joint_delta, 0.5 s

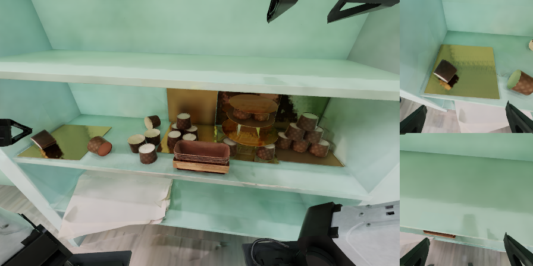R joints 47 61 105 -89 39 31, 194 -176 418, 83 -2 -55, -2 -100 1, 92. L joints 60 90 57 -20 50 45, 296 483 154, 86 -5 -51, -5 -100 1, 92. Camera -94 -4 402, 82 -6 -56, -6 -100 2

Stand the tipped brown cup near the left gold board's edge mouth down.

L466502452580488457500
